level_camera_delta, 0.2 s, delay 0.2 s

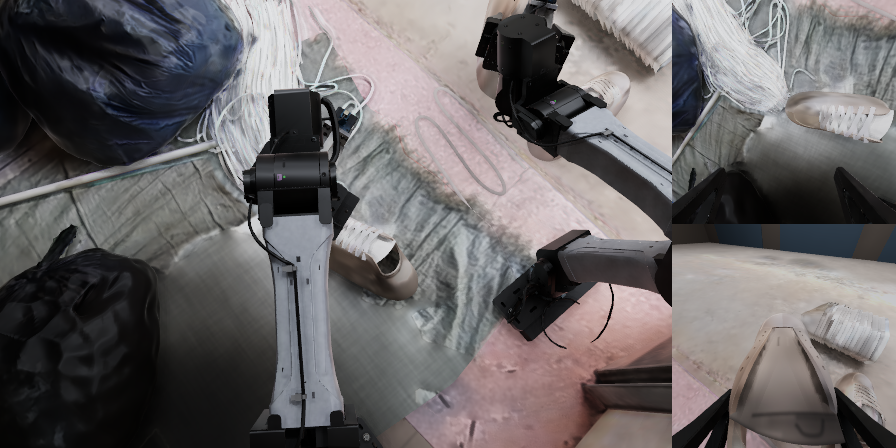R 300 685 548, 27 33 90, 96 -3 -28, 83. L -47 685 265, -5 95 32, 85 21 -48, 94. Camera 933, 0 95 30, 100 0 0

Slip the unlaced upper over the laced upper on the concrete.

R501501500500500500493 L504501494499500498501
